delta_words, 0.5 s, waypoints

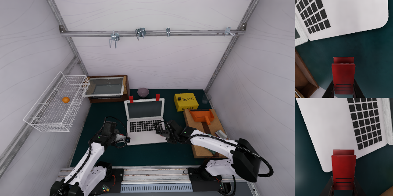R 141 810 361, -24 87 42, 19 -38 90, 26. L -222 810 362, 3 85 52, -23 51 -83, 27. Camera 890, 0 75 66, 100 0 0

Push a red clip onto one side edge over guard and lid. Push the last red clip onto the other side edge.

R right 35 up 61 away 116 tipaway 39 ccw 2 tipright 3 close 26 L left 21 up 64 away 101 tipaway 36 ccw 10 tipright 5 close 27
